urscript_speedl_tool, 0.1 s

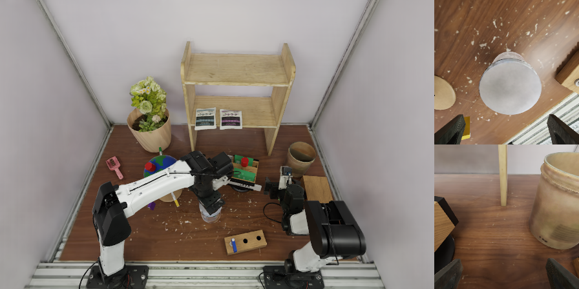R 266 821 482, 0 37 93, 100 1 -1, 93. L -40 739 347, 4 100 5, 63 1 -77, 94. Camera 883, 0 77 64, 100 0 0

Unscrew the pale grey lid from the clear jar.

speedl(in_tool([0.000, 0.000, 0.000, 0.00, 0.00, 0.00]), a=5) # right
rq_move(2) # right
speedl(in_tool([0.003, -0.001, 0.008, -0.01, -0.03, -0.02]), a=5) # left
rq_move(0) # left
